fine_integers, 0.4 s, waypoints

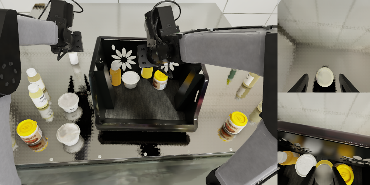R 424 -116 135, 71 6 -70, 9 -100 0, 27. L 571 164 88, 73 7 -68, 9 -100 -1, 55. Camera -74 3 556, 63 -12 -76, -12 -99 5
42428,-11582,13534,-28629,-1302,-12057,2693,57120,16372,8841,-28315,-1195,-12426,5497

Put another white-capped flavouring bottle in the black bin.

42515,-11563,10369,-28750,-1279,-11810,0,57843,16169,9433,-28207,-1209,-12980,5500
